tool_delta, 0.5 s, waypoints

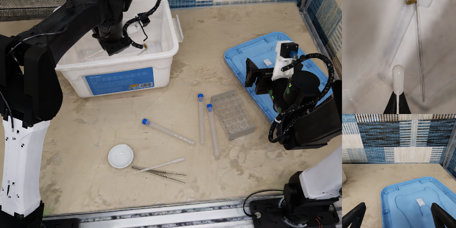R 256 588 513, -13 12 98, 99 3 13, 94. L -177 609 592, -21 90 38, 51 43 -75, 4. Camera 714, 0 86 51, 100 0 0

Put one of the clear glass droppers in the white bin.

R500500500500500500500 L502510560498498501496
